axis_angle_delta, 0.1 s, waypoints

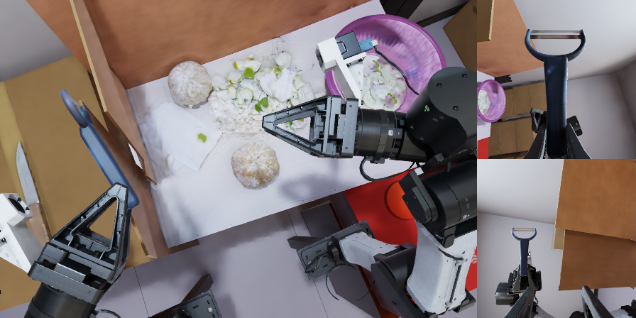R 252 -92 575, 50 86 -9, 12 -18 -98, 51. L 232 96 629, 67 -74 3, -14 -9 99, 20. Camera 151 -2 999, 18 -8 -98, -40 -92 0

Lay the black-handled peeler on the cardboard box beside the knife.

right position: 1.8 -2.6 -1.9; rotation: -0.61 -0.39 -0.69 11.9; gripper: 5.2
left position: 3.4 6.0 -5.6; rotation: 0.89 -0.04 0.45 16.5; gripper: 0.0
